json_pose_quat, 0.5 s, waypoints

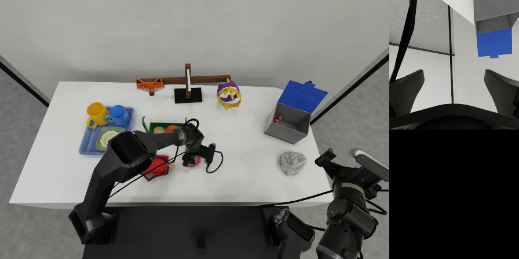R 168 -444 328, 67 -56 -49, 65 76 4, 98. L 277 4 43, 0 0 -100, 91 -42 0, 43. Camera -4 5 859, 46 -1 -89, 2 -100 2
{"right": {"position": [0.168, -0.444, 0.328], "rotation": [0.481, 0.310, 0.804, -0.160], "gripper": 0.098}, "left": {"position": [0.277, 0.004, 0.043], "rotation": [0.002, 0.842, 0.540, 0.001], "gripper": 0.043}}

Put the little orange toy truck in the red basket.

{"right": {"position": [0.168, -0.443, 0.328], "rotation": [0.483, 0.309, 0.804, -0.157], "gripper": 0.099}, "left": {"position": [0.274, 0.006, 0.039], "rotation": [-0.005, 0.840, 0.542, 0.001], "gripper": 0.000}}
